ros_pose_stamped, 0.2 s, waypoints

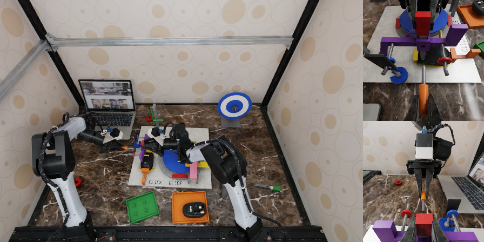R 358 112 133, 6 99 -11, 100 -5 4, 20. L 364 228 96, -1 -79 -62, -100 5 -4, 12. Camera -135 -54 879, 65 0 -76, -1 -100 0
right_pose: {position: {x: 0.3577, y: 0.1124, z: 0.1328}, orientation: {x: -0.531, y: -0.522, z: -0.495, w: 0.448}}
right_gripper: {position: 0.0200}
left_pose: {position: {x: 0.3636, y: 0.2283, z: 0.0959}, orientation: {x: 0.614, y: -0.658, z: 0.314, w: 0.304}}
left_gripper: {position: 0.0122}

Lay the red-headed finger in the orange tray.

right_pose: {position: {x: 0.3554, y: 0.1125, z: 0.1688}, orientation: {x: -0.535, y: -0.521, z: -0.490, w: 0.450}}
right_gripper: {position: 0.0000}
left_gripper: {position: 0.0000}
